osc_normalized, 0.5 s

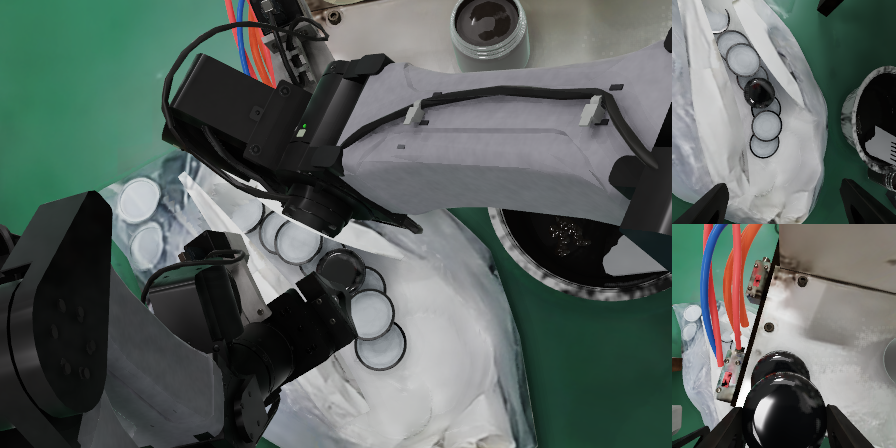R 347 76 369, 58 2 -82, 6 -100 2, 59. L 256 177 201, 45 -27 -85, 14 -92 36, 81. Camera 18 -5 1013, 36 15 -92, -24 -94 -25

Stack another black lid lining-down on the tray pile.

[0.100, 0.018, -0.055, 0.000, -0.008, 0.005, -0.12, 0.000, 0.000, 0.000, 0.000, 0.000, 0.000, -0.77]
